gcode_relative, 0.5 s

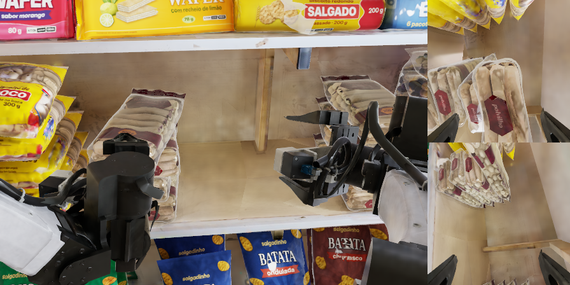R 245 -185 213, 75 64 -19, 35 -14 93, 91. L 271 79 180, 99 14 -7, 8 -12 99, 90. Camera -249 -23 534, 85 -7 -52, -8 -100 0

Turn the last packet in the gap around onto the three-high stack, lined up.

T1 G91 G1 X0.0 Y0.0 Z0.0 A0.0 B0.0 C0.0 S91.6
T2 G91 G1 X-21.1 Y9.5 Z0.1 A2.8 B5.3 C-5.4 S91.6
